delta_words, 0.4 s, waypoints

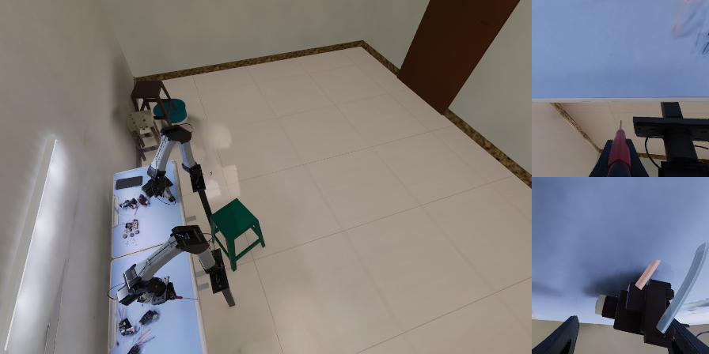R -636 1270 909, -37 86 35, -66 1 -75, 77. L -397 1183 282, 35 93 -7, -17 14 98, 13. Camera 1466, 0 79 62, 100 0 0

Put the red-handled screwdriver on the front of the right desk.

R left 1 up 11 near 2 tipnear 1 cw 1 L left 49 down 6 away 92 tipnear 2 cw 41 tipright 9 close 13
